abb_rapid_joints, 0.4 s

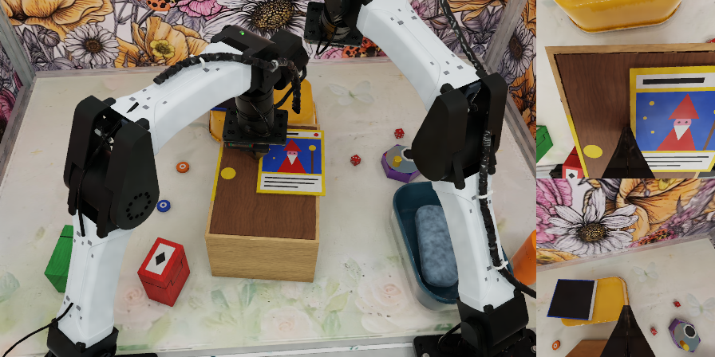R joints 24 130 138 -59 20 29, 546 -121 241, 68 -7 -73, -17 -98 -7, 0. L joints -42 120 114 -77 -5 -33, 332 30 152, 15 -1 -99, -15 -99 -1, 0. Camera -240 47 813, 61 -4 -79, -6 -100 0
T_ROB_R: MoveAbsJ [24.0,130.0,138.3,-58.8,19.6,28.8], vmax, fine, tool0;
T_ROB_R: g_MoveTo 0.0;
T_ROB_L: MoveAbsJ [-41.8,119.7,113.7,-77.1,-5.3,-32.9], vmax, fine, tool0;
T_ROB_L: g_MoveTo 0.0;

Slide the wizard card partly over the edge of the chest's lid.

T_ROB_L: MoveAbsJ [-43.8,123.3,118.9,-79.3,-5.2,-35.6], vmax, fine, tool0;
